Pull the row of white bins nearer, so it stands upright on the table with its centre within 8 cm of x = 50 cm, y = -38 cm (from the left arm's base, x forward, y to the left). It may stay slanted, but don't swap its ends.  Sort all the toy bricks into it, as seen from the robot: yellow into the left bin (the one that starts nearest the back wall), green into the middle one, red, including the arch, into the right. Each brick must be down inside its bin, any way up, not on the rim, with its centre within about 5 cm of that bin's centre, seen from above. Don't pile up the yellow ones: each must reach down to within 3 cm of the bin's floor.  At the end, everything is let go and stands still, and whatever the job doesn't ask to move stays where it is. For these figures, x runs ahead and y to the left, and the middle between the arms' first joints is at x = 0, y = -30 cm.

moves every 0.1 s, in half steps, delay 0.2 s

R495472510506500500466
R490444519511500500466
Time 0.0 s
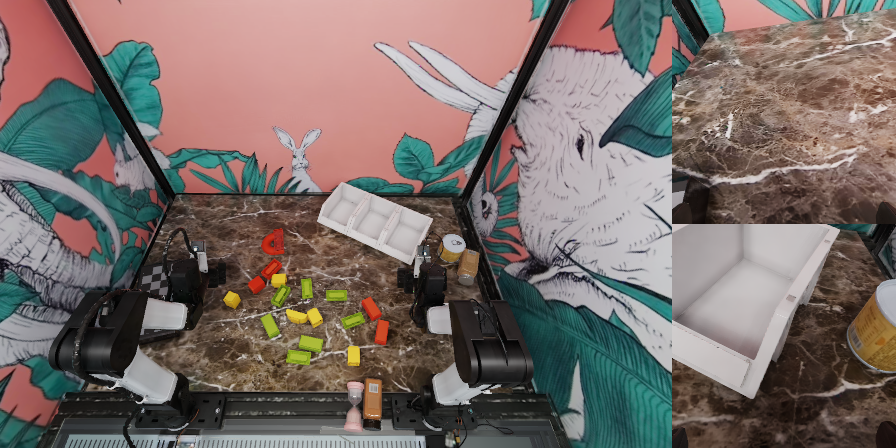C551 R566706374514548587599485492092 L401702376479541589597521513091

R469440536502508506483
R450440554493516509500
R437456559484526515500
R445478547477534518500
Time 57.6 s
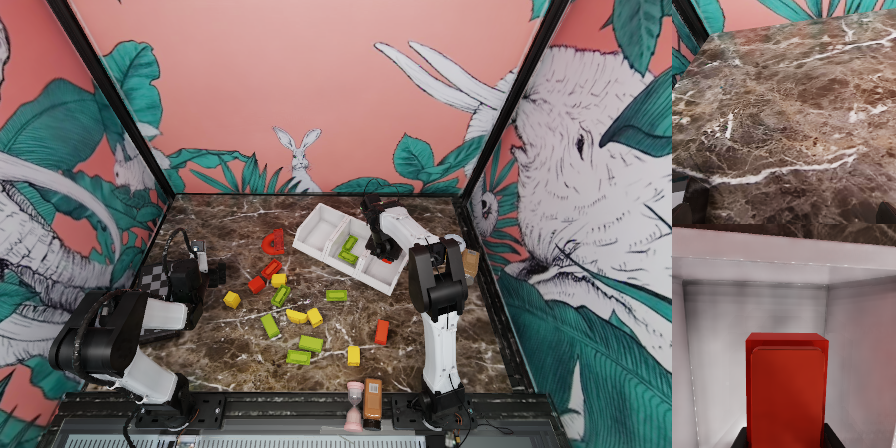C551 R544707381526596511586482453031 L401702376479541589597521513091

R506500498
hold
hold
R506518498493500498490
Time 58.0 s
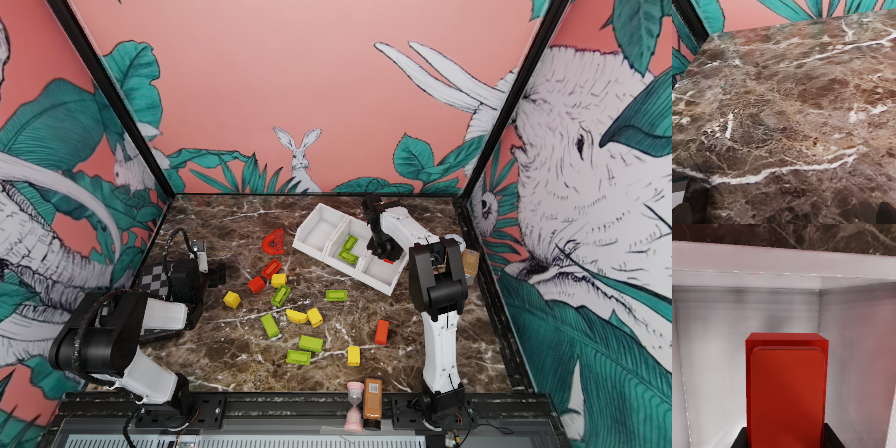C551 R545707381528595511586480452031 L401702376479541589597521513091

R507536497489498498490
R509548495486498497490
R507550491483498496490
R503538492488498496490
R502528493490496497490
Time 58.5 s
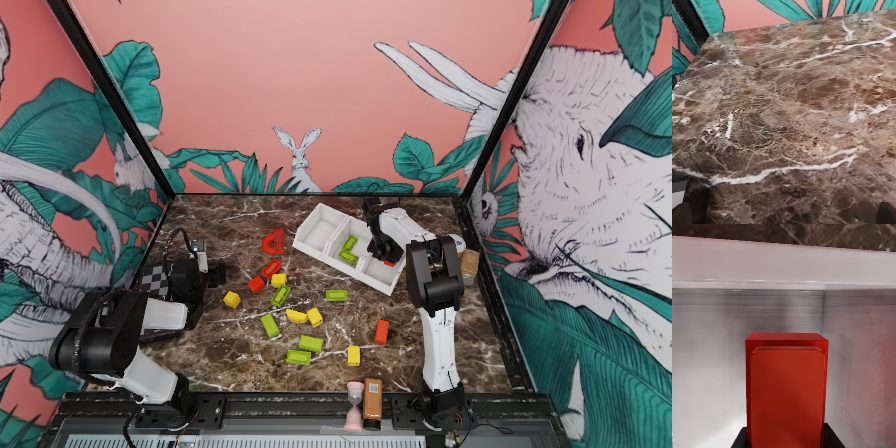C551 R546713381529595506585477452031 L401702376479541589597521513091

R500514496496496500514
R499504498498498501511
R499502498498498501510
hold
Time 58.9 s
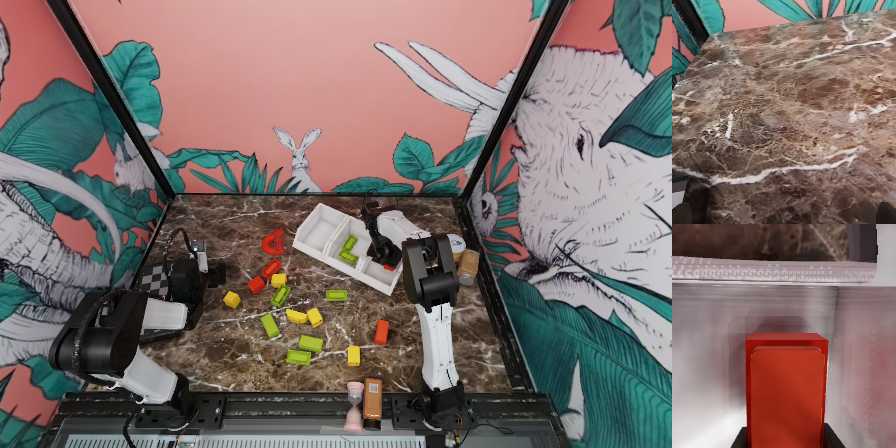C551 R546717380530595502585474454036 L401702376479541589597521513091

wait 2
R499470503507498502500
R497440510515498505500
R497416514522498507500
R496396517526498507500
R484378502523494508500
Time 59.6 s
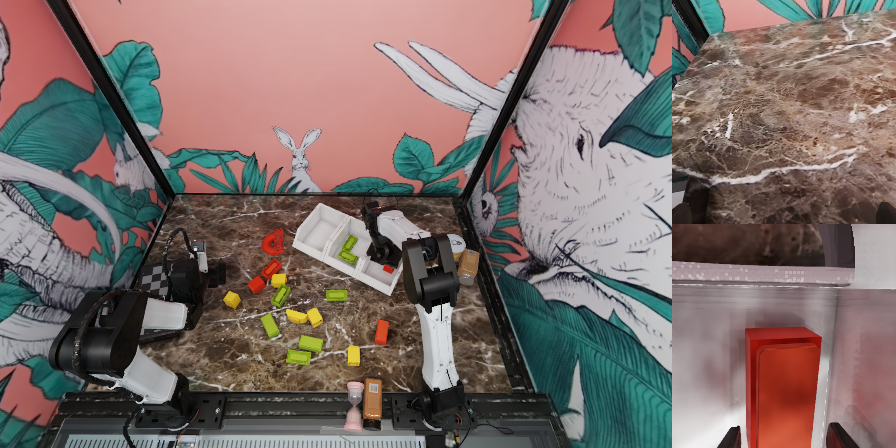C551 R546716381530595503585475454041 L401702376479541589597521513091

R473374485516490509500
R451396463509482512500
R433422449503476514500
R415444436499470515500
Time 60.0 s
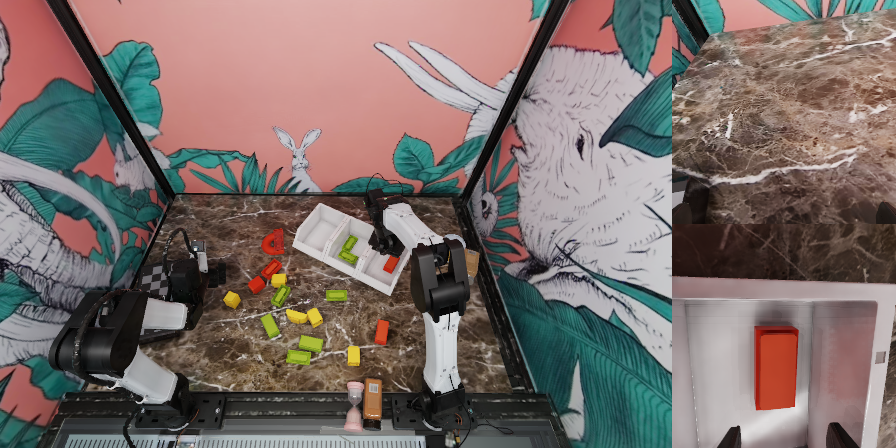C551 R545701383527595514586483452041 L401702376479541589597521513091

R409472432498468516500
R414490426495468515500
R415496430498468516500
R436492452499476515500
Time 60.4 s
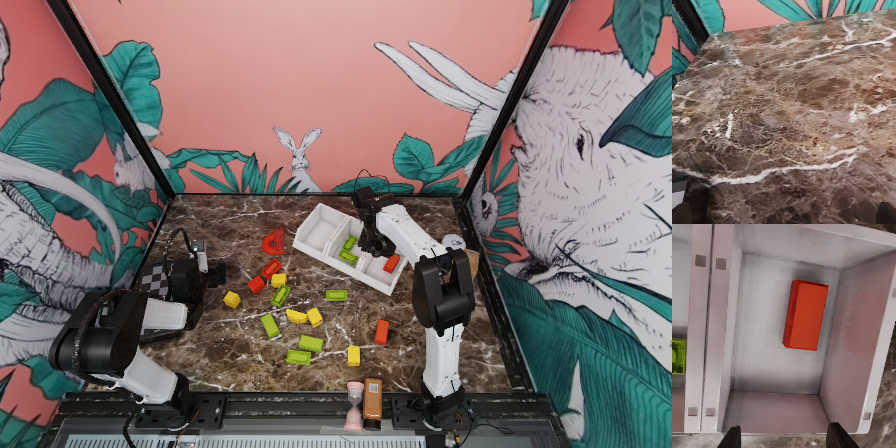C551 R534694376520596518593487464041 L401702376479541589597521513091

R433494459505476518540
R429500461505474518540
R419508450505470518527
R429502461505476518507
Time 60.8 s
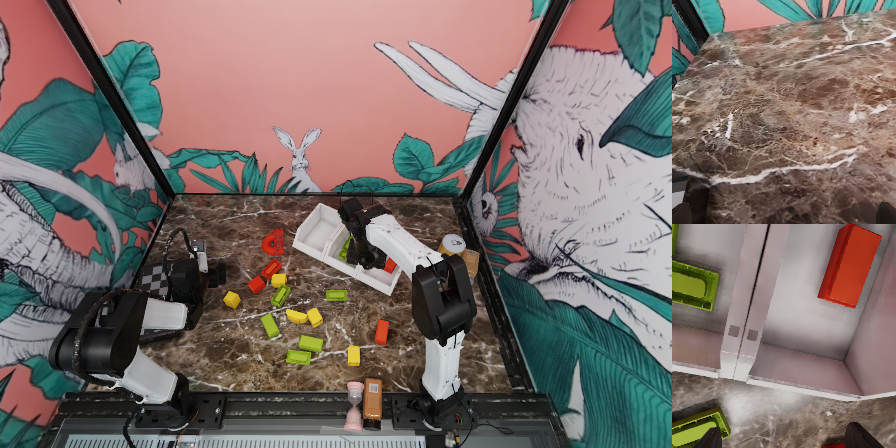C551 R525696368515597517597490476070 L401702376479541589597521513091

R431508465506478517500
R436510469506478517500
R435514465506478515500
R435512465506478515500
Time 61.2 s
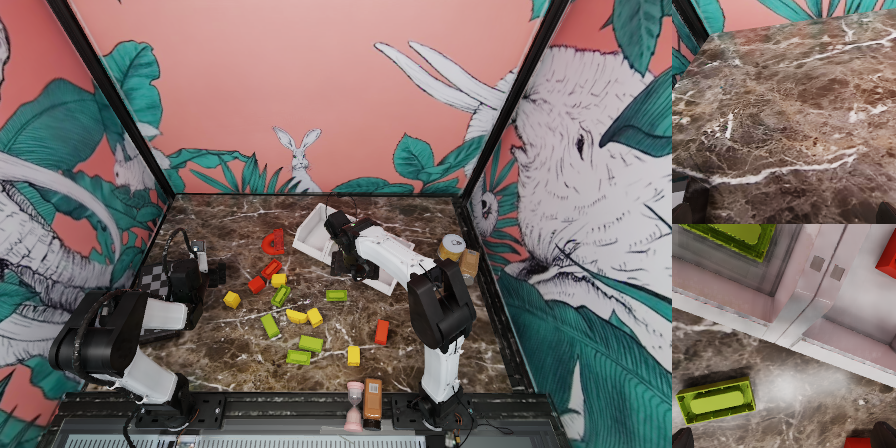C551 R516700362509598518599493488087 L401702376479541589597521513091

R451500478506484515500
R462500485505488513500
R467500487505490513500
R468504483504490511500
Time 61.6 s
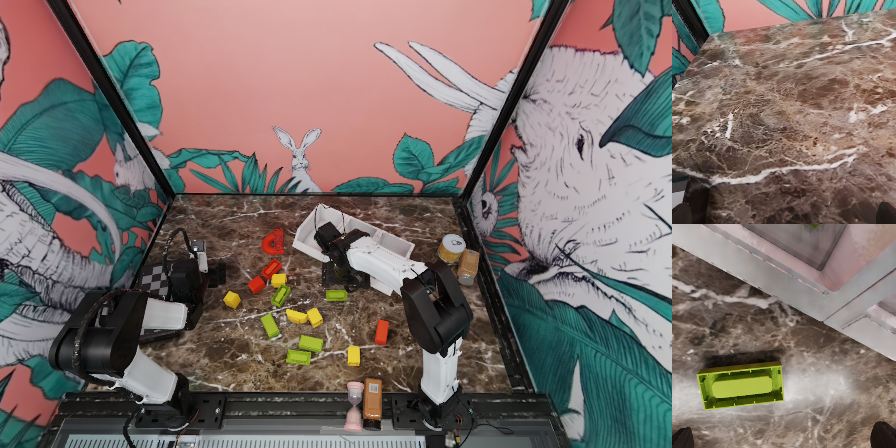C551 R509704357505598519600496496087 L401702376479541589597521513091

R469506480504490511500
R470502484504490511500
R473502485504490509500
R473500485504490509500
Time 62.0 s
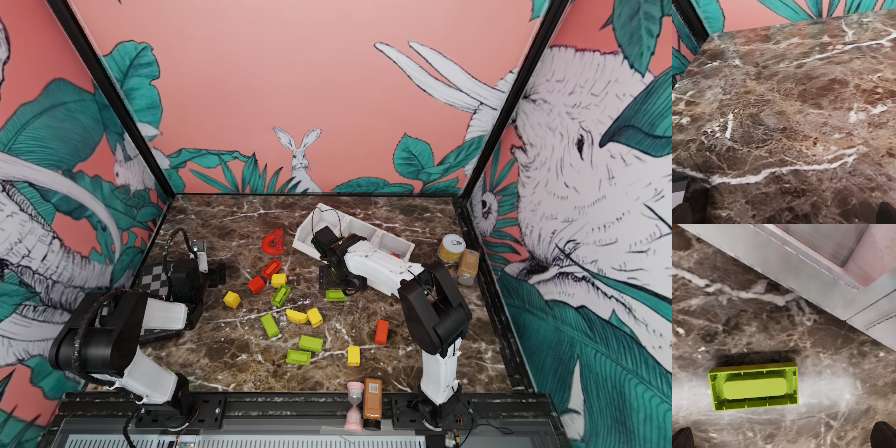C551 R507707356503598520600497499087 L401702376479541589597521513091

R472502483502490510500
R476502483501492508500
R482498486501494508500
R484496487501494508500
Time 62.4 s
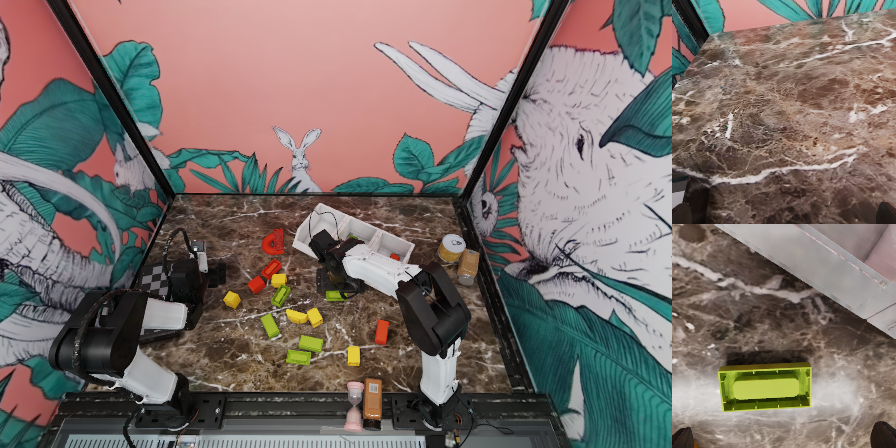C551 R505708356501598521600498501087 L401702376479541589597521513091

R486496486500494506500
R486494486500494506500
R487494488500494506500
R487494488500494506500
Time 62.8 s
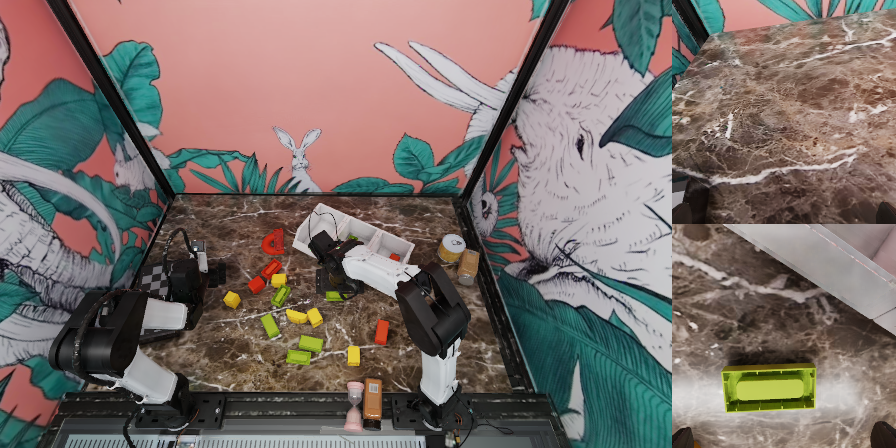C551 R504709356501598522600499502087 L401702376479541589597521513091

R487494488500494506500
R486494486500494506500
R486494486500494506500
R487492490500496506500
R491490493500496506500
R491490493500498506500
R491490493500498506500
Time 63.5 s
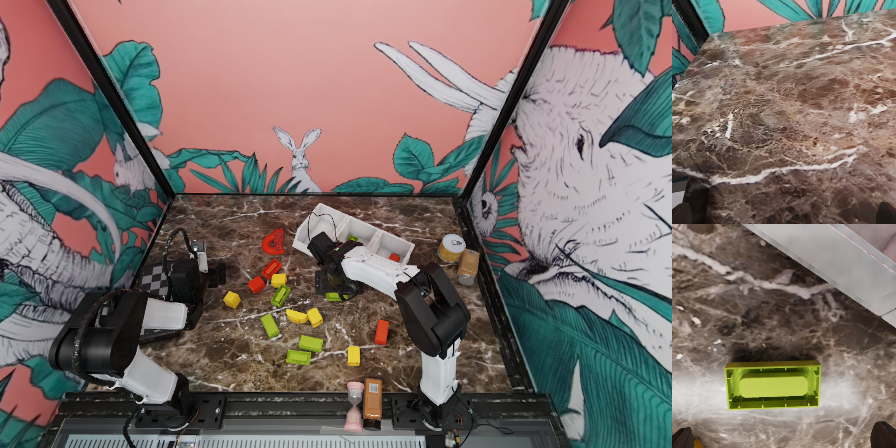C551 R503709355500598521600499503087 L401702376479541589597521513091

R491490493502498506500
R492490495502498506500
R492490495502498506500
R493490492
R493490492
R493490492
R493490492
R493490492
R493490494
R493490492
R493490492
R493490494
R491516499497498503500
R489542504494500502500
R490562506492500501500
R491576505489500500500
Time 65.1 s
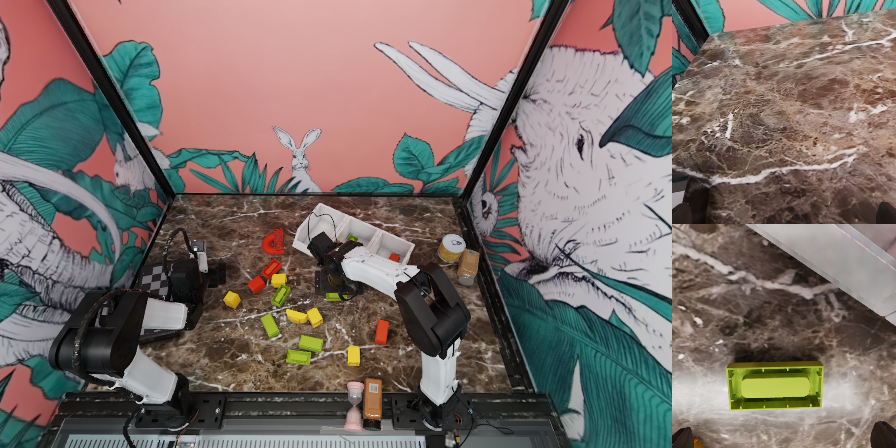C551 R503710355500598521600500503087 L401702376479541589597521513091

R494560502492498501500
R496544501494498502500
R499528503
R498522501
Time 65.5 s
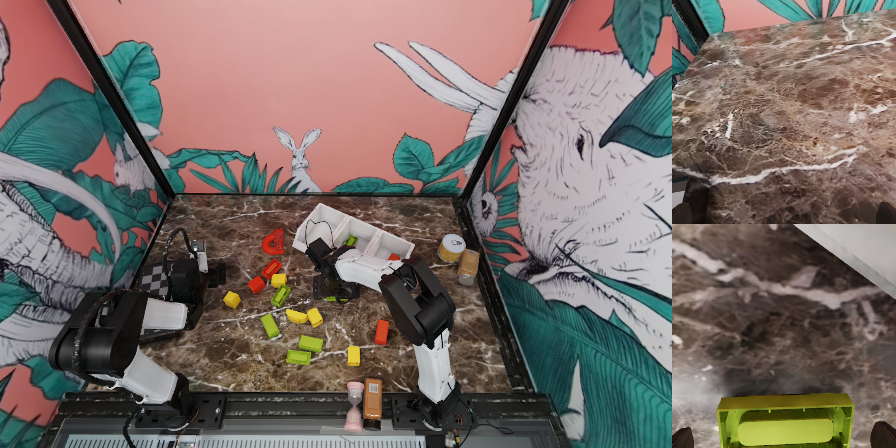C551 R502720356501599517600498504087 L401702376479541589597521513091

R501518497496500501460
R502516495496500500460
R502514493496500500460
R502514493496500500460
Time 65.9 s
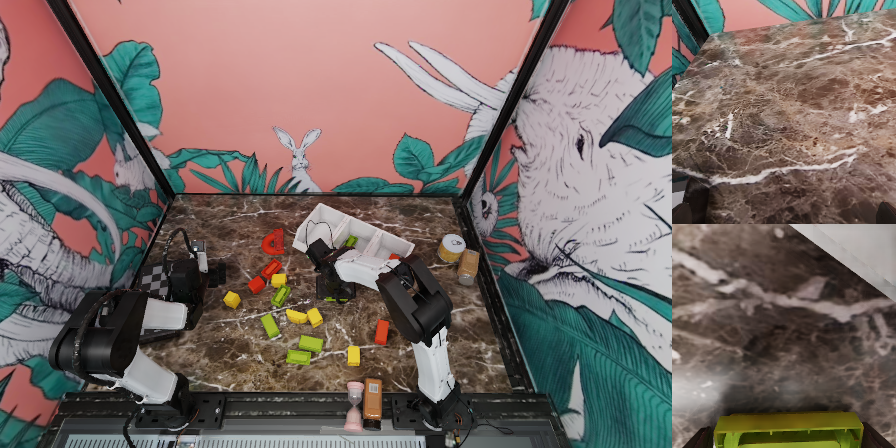C551 R501721357501598517600499504065 L401702376479541589597521513091

R502514495496500500460
R502514493496500500460
R501484497499498503490
R499454503503496503490
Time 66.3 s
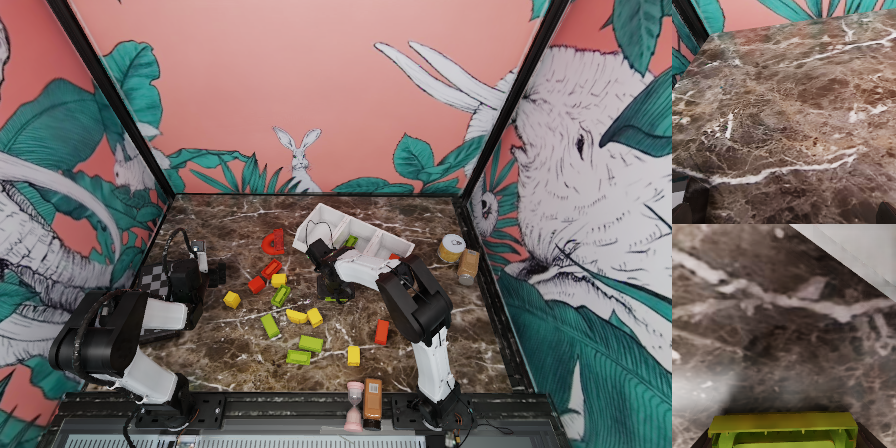C551 R501721357501598517600499504062 L401702376479541589597521513091

R506428510501484497490
R512404521502474493490
R522386541503462490490
R535386546501454487490
R545402551497448482490
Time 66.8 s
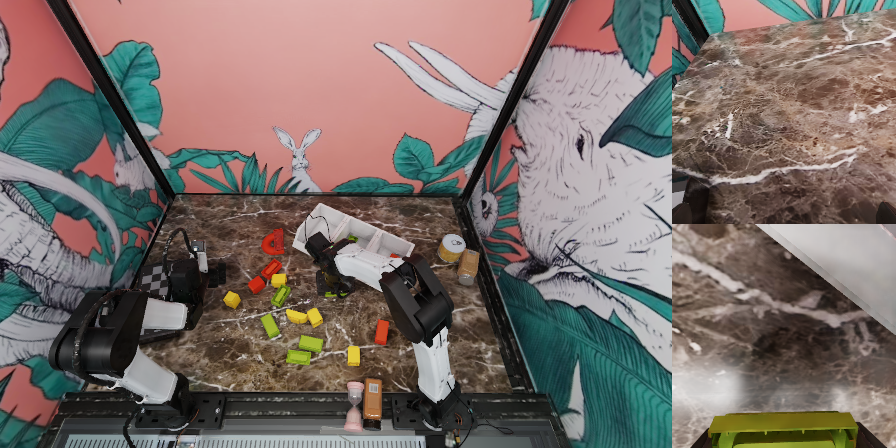C551 R501714359501598517599497511062 L401702376479541589597521513091

R551420553494446479490
R551448555491444478490
R552476553488442475490
R542498527485456478490
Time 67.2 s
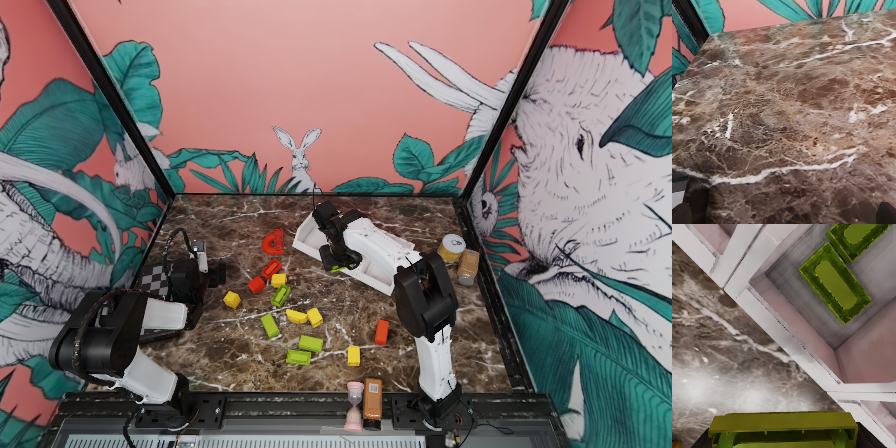C551 R505697372500597522594492532062 L401702376479541589597521513091

R540500532488456479490
R538496543488454481490
R528494539492462486490
R535504546492462486490
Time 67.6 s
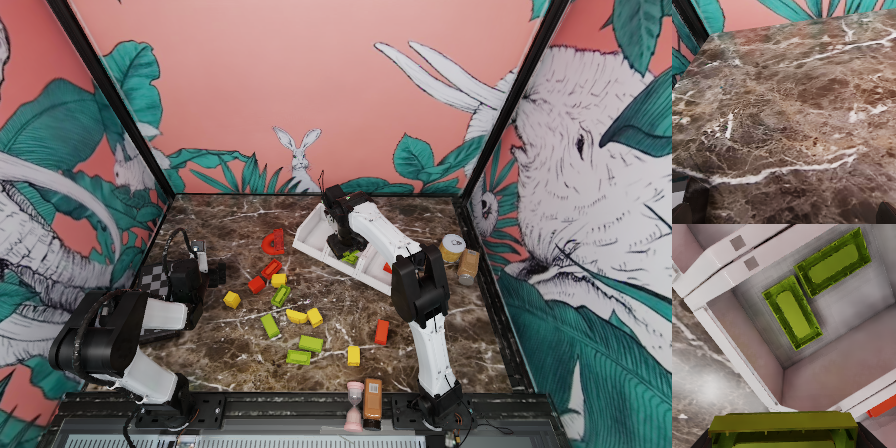C551 R511694381505598519584485552062 L401702376479541589597521513091

R540514547490458485490
R531514542489464487490
R528528540491464488490
R527534530489466489490
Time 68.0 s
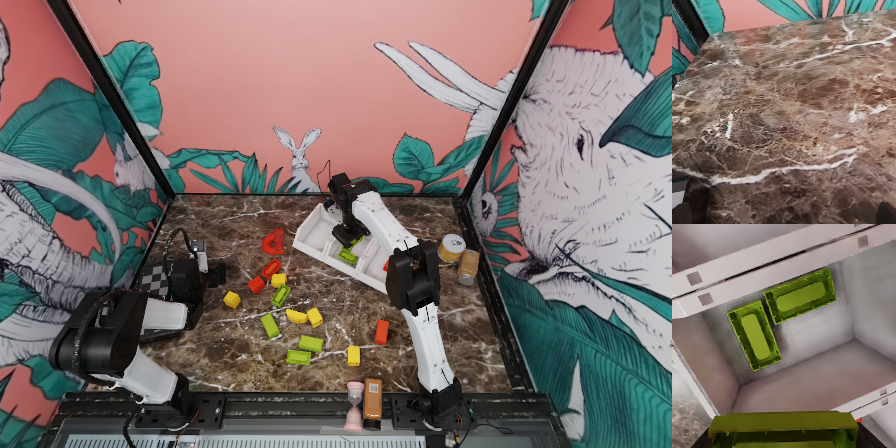C551 R515694391507598520572481566062 L401702376479541589597521513091

R520534529492468490490
R516530530493472492490
R513522516493480494490
R507522508493484494490
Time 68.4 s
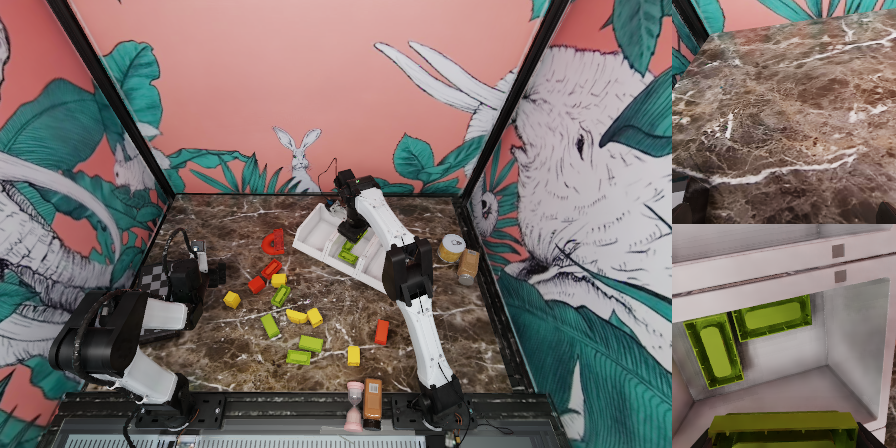C551 R519699398508598519559480578062 L401702376479541589597521513091

R506522500492486495490
R504524500492488497490
R503528501492488497490
R504528499492490497490
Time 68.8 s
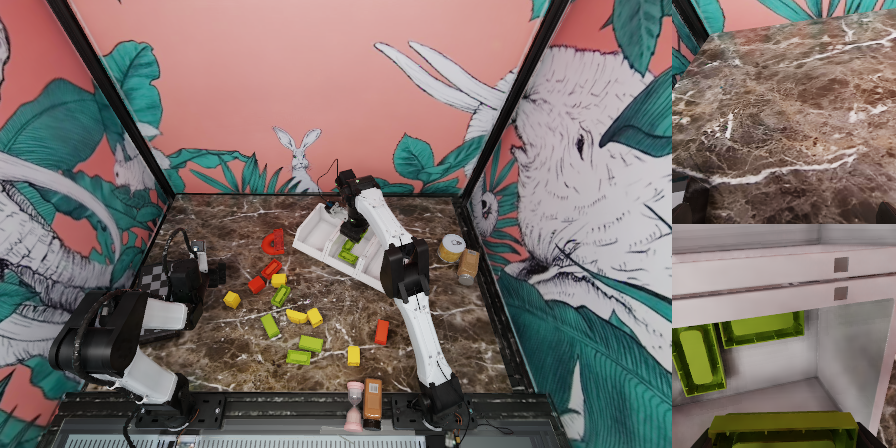C551 R520701400509598519554479582062 L401702376479541589597521513091

R504526500492490497490
R505526502494492496490
R505520502495494498490
R504514500
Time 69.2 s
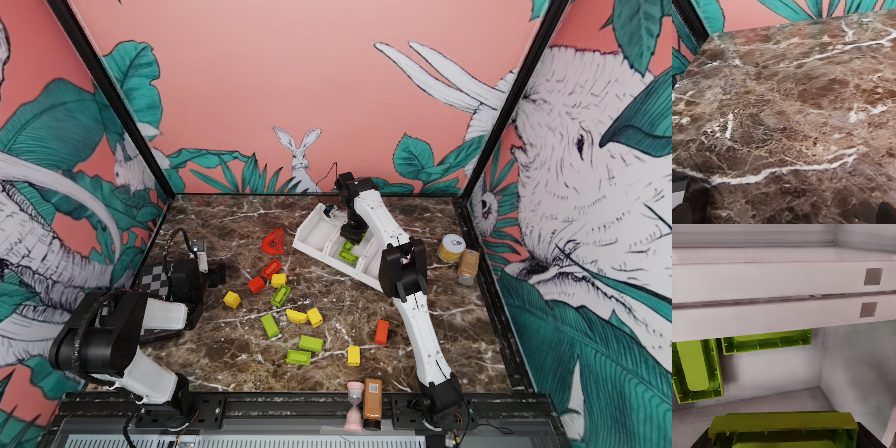C551 R520705401510598517548480585062 L401702376479541589597521513091

R504510500
R504508499
R505508496
R505508496
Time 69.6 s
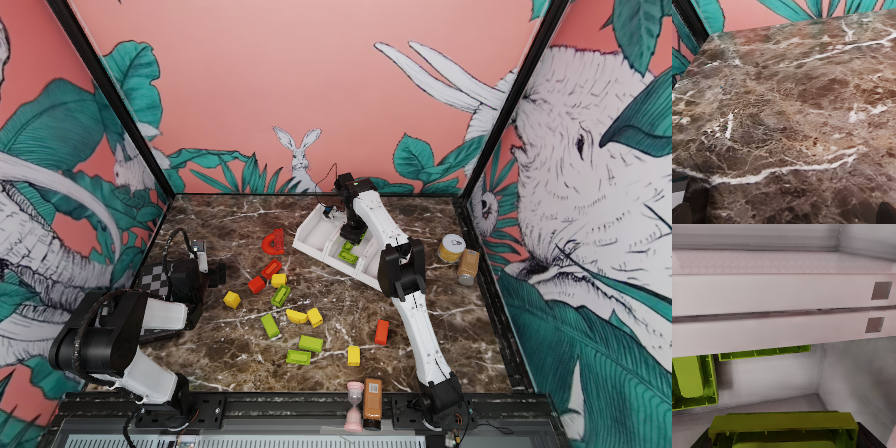C551 R520705401510598517547480586062 L401702376479541589597521513091

R505508496
R505508496
R505508496
R505510496
R505510496
R505510496
R507510495
R505510496
R505510496
R506510493
R504510494
R504510494
R506510493
R506510493
R506510493
R506510493
R506510493
R506510493
R506510493
R506510493
R507516495496500506490
R509520496498498511490
R509524495499498515490
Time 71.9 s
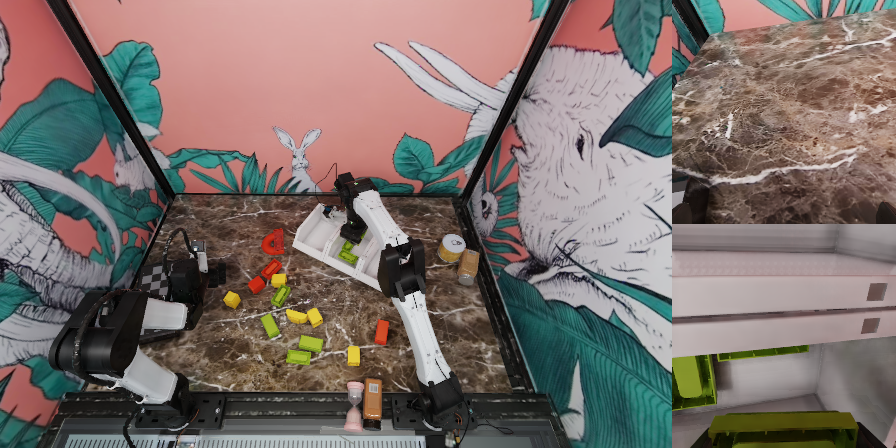C551 R520706401510598517547480586062 L401702376479541589597521513091

R501500504508498521490
R489476515517498521490
R488478513514498518490
R488484509509498513490
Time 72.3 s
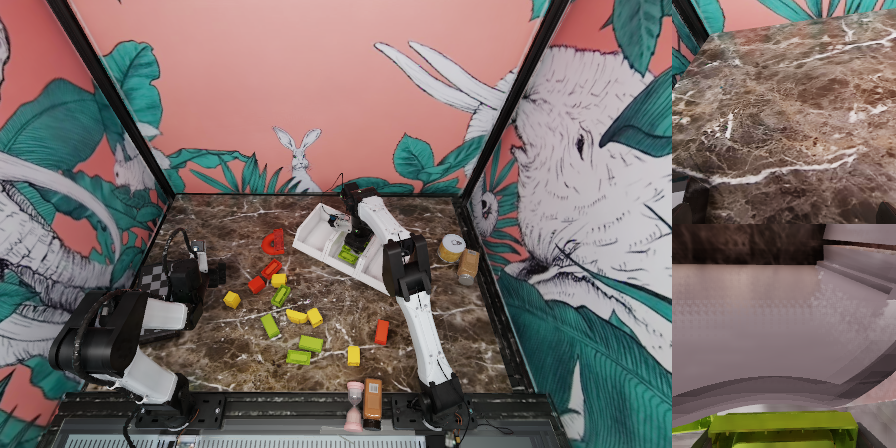C551 R523714399508599512548486587062 L401702376479541589597521513091

R490486508506498510490
R491482505505498509514
R493478503505498507514
R494478502505500507513
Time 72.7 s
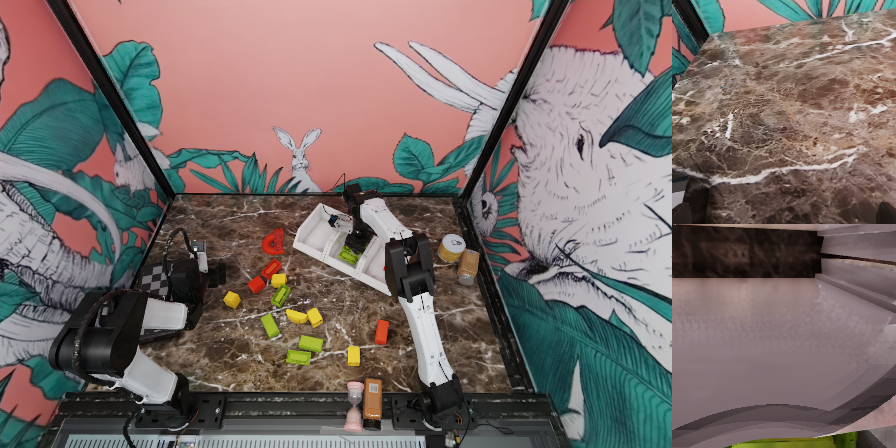C551 R523716399505599514547486587062 L401702376479541589597521513091

R494478500503500507500
R494478500503500507500
R494476500503500507500
R493438505513500510500
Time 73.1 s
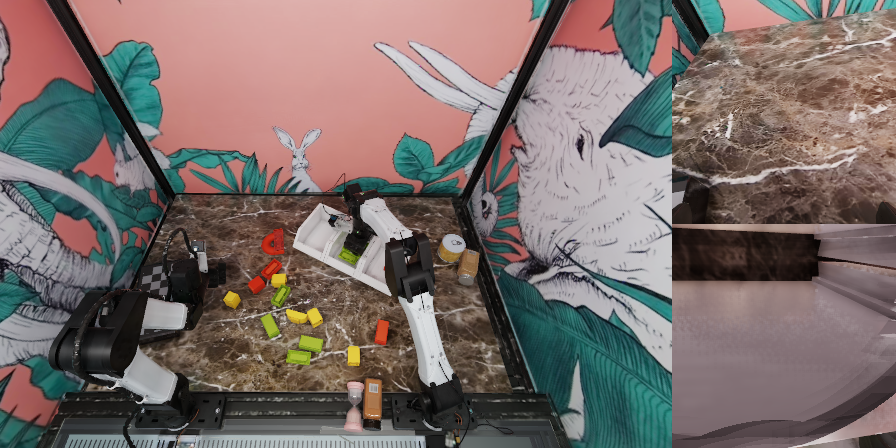C551 R523716400505599514547485587075 L401702376479541589597521513091

R491400510520500514500
R491378510525500514500
R490368513527500515500
R475384480520492514500
R460404447511484513500
R450436421500472511500
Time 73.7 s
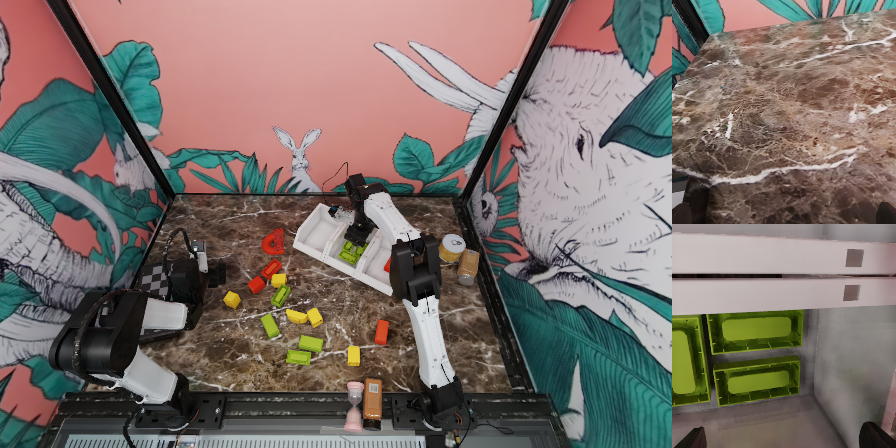C551 R522703401502597524548479585075 L401702376479541589597521513091

R439456414495462510500
R442474428495462510500
R446484427494460511500
R448486426494456513500
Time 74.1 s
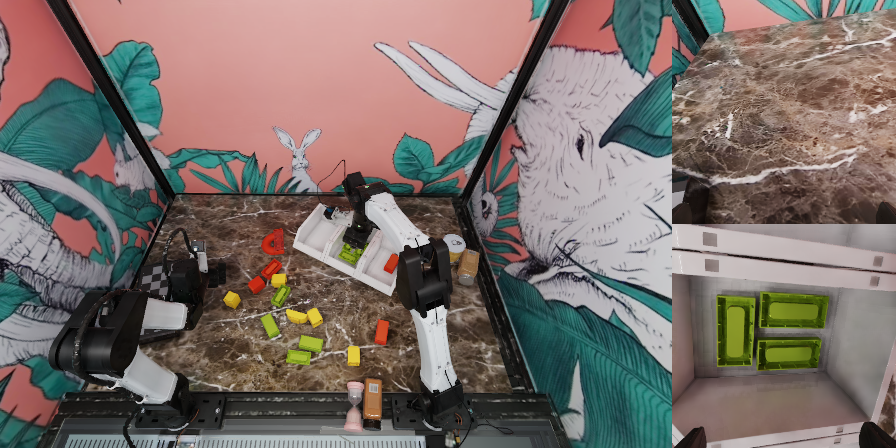C551 R517695390497597522536481591075 L401702376479541589597521513091

R454478443498464511500
R446474439499458515492
R442476432500454517493
R455480440497464514500
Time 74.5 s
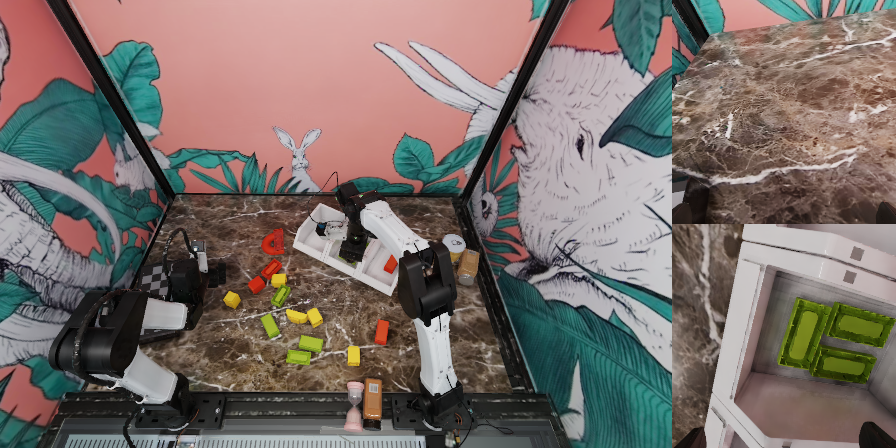C551 R513697381493598516522486597073 L401702376479541589597521513091

R450480438498460516500
R446482433498456518500
R443488415496448519500
R437486409497444520500
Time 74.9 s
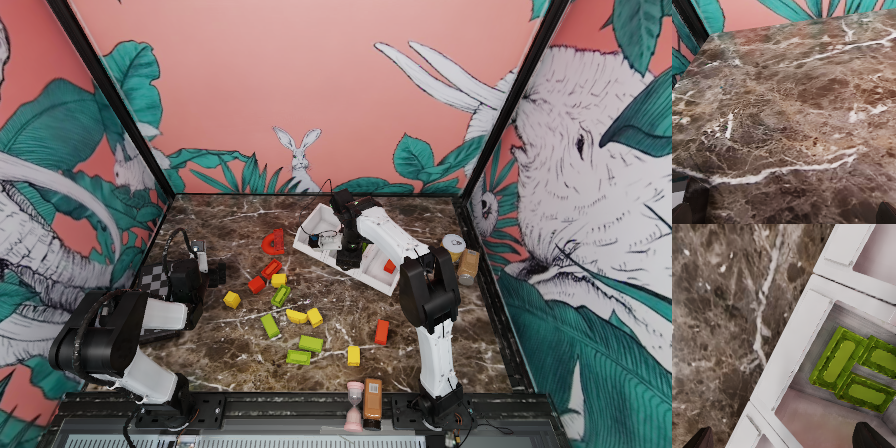C551 R508697372487599511504489599068 L401702376479541589597521513091

R448482437500458522500
R448484438500460522500
R448488432500458522500
R455488438499464520500
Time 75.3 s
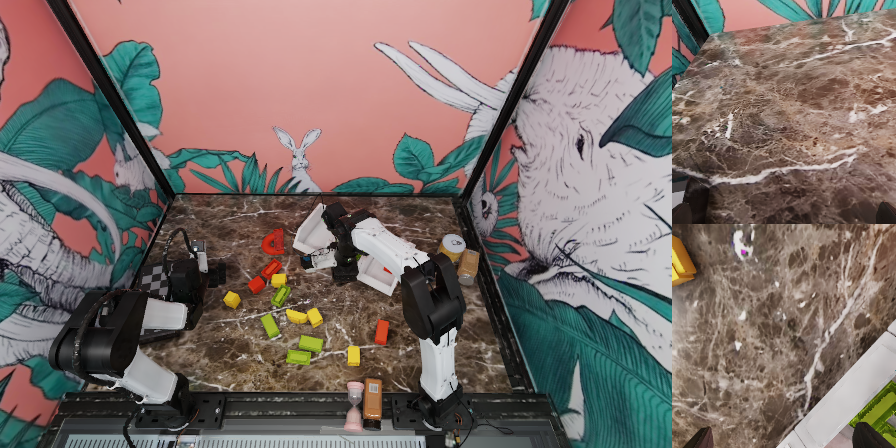C551 R502698361481598504482492598068 L401702376479541589597521513091

R450488431500462522500
R451490440500466522500
R454492436500466522500
R458490448501472519500
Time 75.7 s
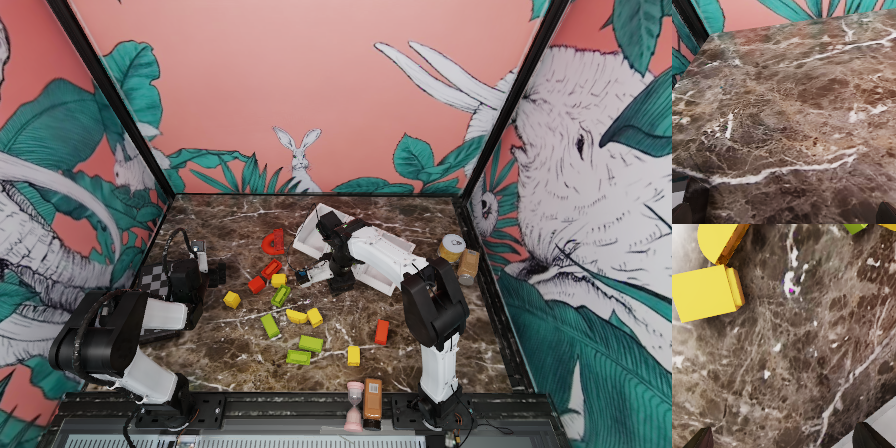C551 R497700352476597499466493594068 L401702376479541589597521513091

R466494457500478517500
R472496466499484515500
R475498469497486514500
R475496469496488512500
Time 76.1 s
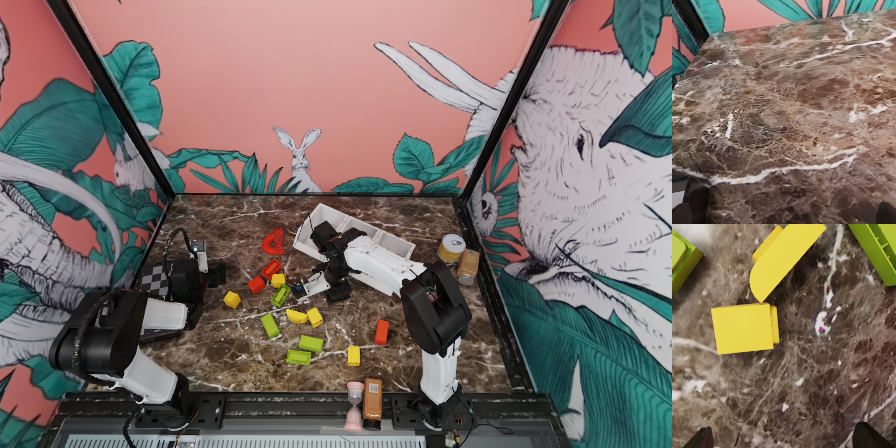C551 R493702346473596495455491589068 L401702376479541589597521513091

R476496471496488512500
R478498470495488510500
R480500469495490510500
R482502470495490510500
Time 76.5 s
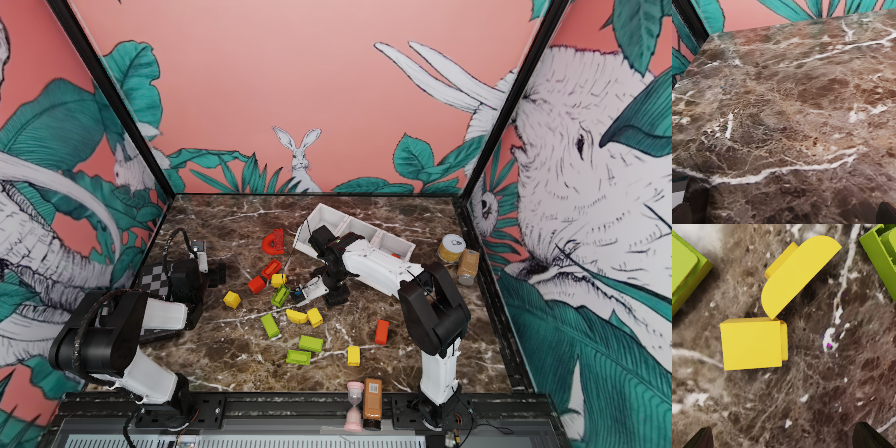C551 R491704344471596494451491587068 L401702376479541589597521513091

R483502472495490508500
R484496476495492508500
R484492480497494508500
R486492482497496508500
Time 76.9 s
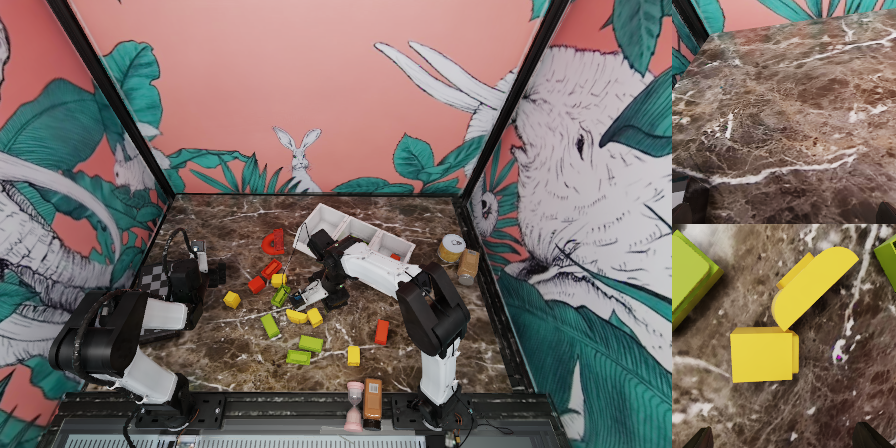C551 R491705342471595492448491585068 L401702376479541589597521513091

R486492482497496508500
R488492481495496508500
R488492481495496508500
R490492480494496507500
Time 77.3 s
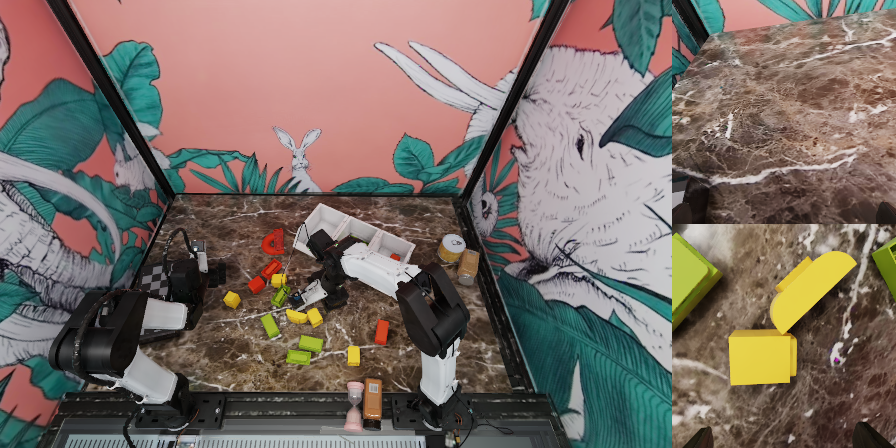C551 R490705342470595493448490585068 L401702376479541589597521513091

R490492480494496507500
R490492480494496507500
R490492480494496507500
R490492480494496507500
R490492480494496507500
R491494482496496506500
R494494485
R497494493
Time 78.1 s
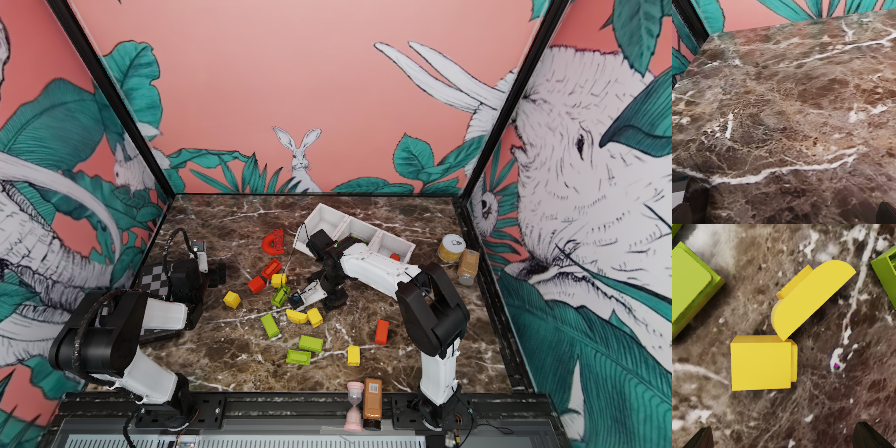C551 R489705341469595491448491585068 L401702376479541589597521513091

R499492496
R499490498
R499490498
R499490498
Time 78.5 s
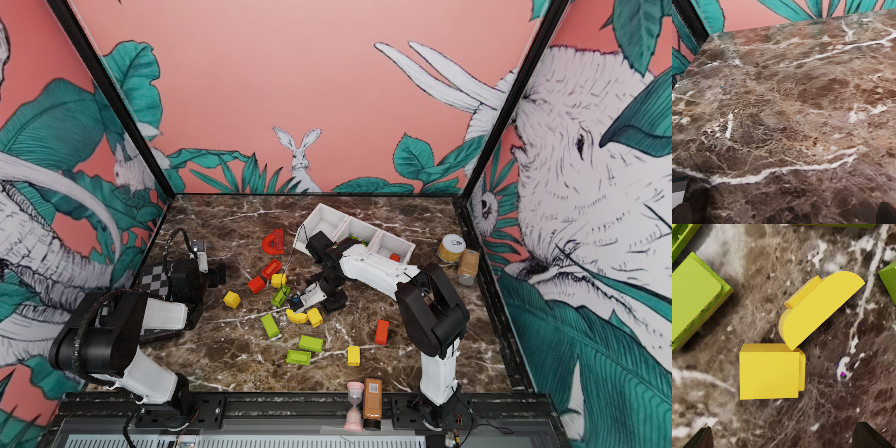C551 R489706340468594489447492584068 L401702376479541589597521513091

R499492498
R499490498
R500492500
R500492500
R500494500
R498494501
R492520495497502497500
R487548488493502494500
R483568485490502491500
R485584484486504486500
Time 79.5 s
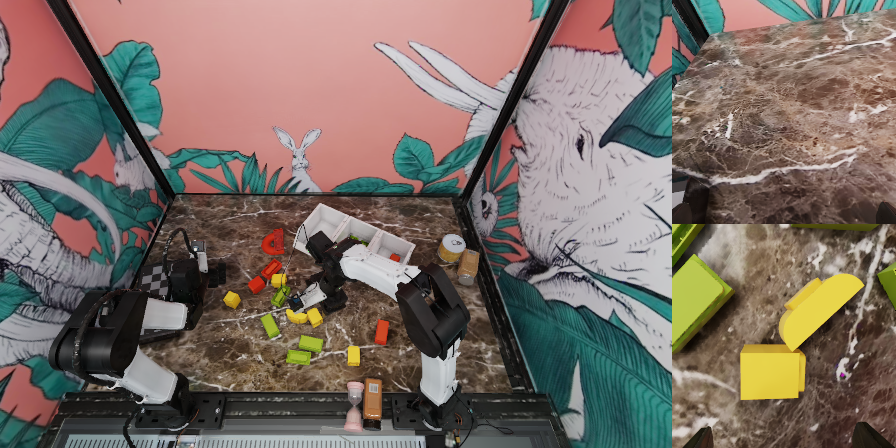C551 R488706339468594490446491584068 L401702376479541589597521513091

R489578489489506487500
R491562493491506488500
R495540498495506493460
R497526503498506494460
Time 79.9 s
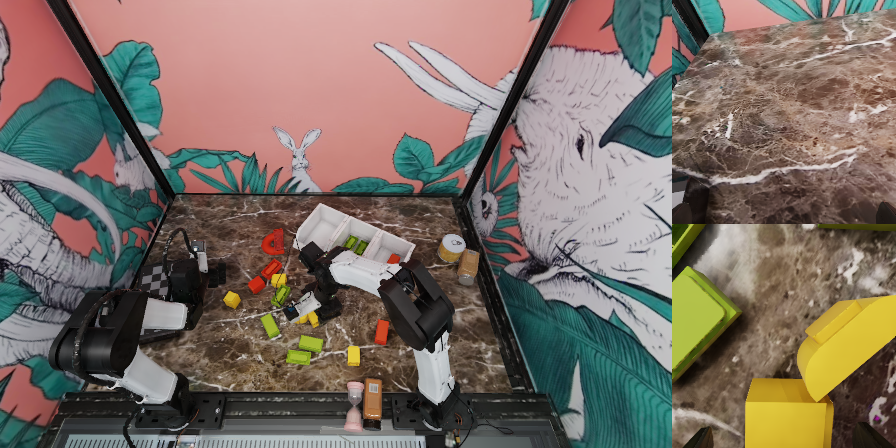C551 R486715336472595484445498583068 L401702376479541589597521513091

R500518504499506496460
R503518503498506494460
R503518503498504494460
R503518501498504494460
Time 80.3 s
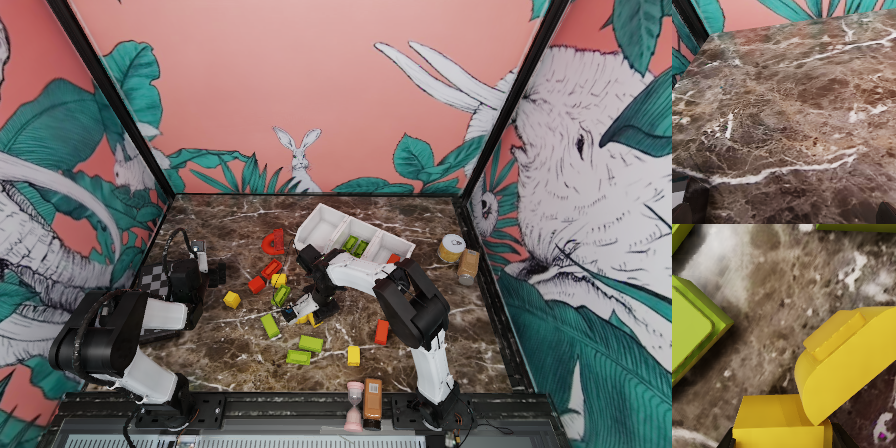C551 R485717336472595484446498584042 L401702376479541589597521513091

R503492520502506499490
R504466537508508503490
R509454563511516502490
R515442582516524502490
R522438595517530500490
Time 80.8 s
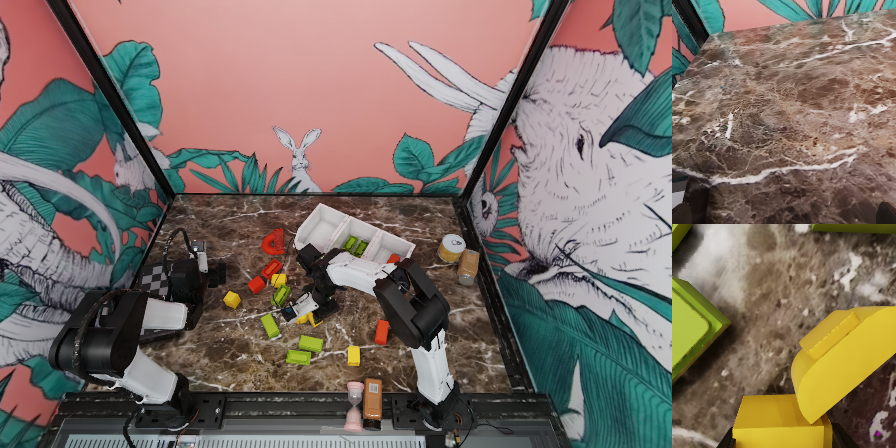C551 R484716337472595485446497584042 L401702376479541589597521513091

R524452572514526497490
R523454570516528496490
R524456574516530496490
R526446589518536497490
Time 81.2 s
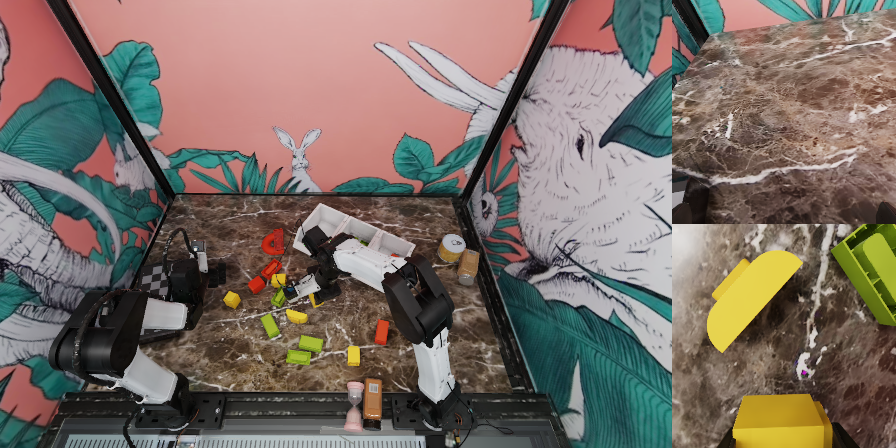C551 R486709350468595495456490589042 L401702376479541589597521513091

R521454576516530498490
R521458578516532498490
R522464579516534498490
R524458589517538500490
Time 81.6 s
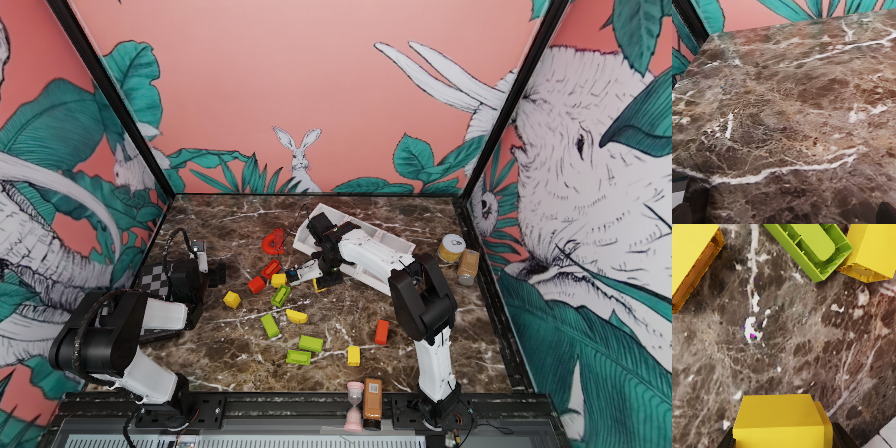C551 R488703359468595504466485593042 L401702376479541589597521513091

R526460601520542501490
R527466603517542500490
R524476600515542501490
R523484605515542501490
